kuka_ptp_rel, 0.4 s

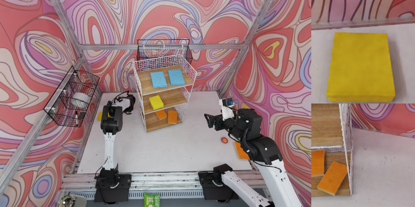R joints 15 42 66 -48 1 0, 237 -241 354, 88 22 -42, 24 -97 0, 91. L joints -7 136 102 -56 -60 -92, 459 394 64, 10 86 -50, 99 -10 3, 90. Camera -132 57 884, 64 -1 -77, -1 -100 0

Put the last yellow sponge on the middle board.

R: GRIP(91.1)
L: PTP_REL {A1 2.14, A2 2.32, A3 -4.91, A4 10.92, A5 -3.46, A6 5.20}
L: GRIP(90.7)
